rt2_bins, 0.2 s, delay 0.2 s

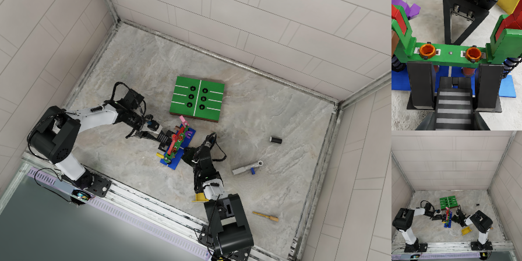R 279 -20 17, 36 67 -65, 8 67 74, 0. L 281 101 55, -6 -84 -54, -100 4 5, 36. Camera 128 -128 1012, 24 10 -97, 40 -92 0

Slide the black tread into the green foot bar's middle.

0 128 128 129 128 128 128 255 128 128 128 128 128 128 255
